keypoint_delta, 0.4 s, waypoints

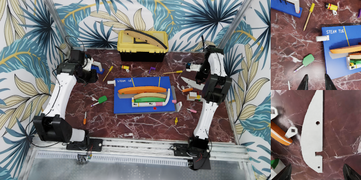R 437 908 615, 1 100 0, 44 0 90, 80. L -222 755 504, 25 88 40, 97 -24 -8, 26. Camera 979, 1 87 50, 100 -1 0

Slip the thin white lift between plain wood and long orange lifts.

R492501490506499509490501487 L501501500495500500504498500
